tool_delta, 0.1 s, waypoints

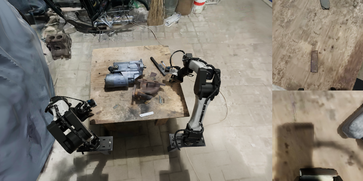R 277 886 585, -42 90 9, 23 0 97, 37. L -270 841 306, 51 81 28, 49 -1 -87, 28. Camera 900, 1 87 49, 100 -1 0

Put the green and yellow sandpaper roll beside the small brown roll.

R521499461502498501463 L501499500499500500499
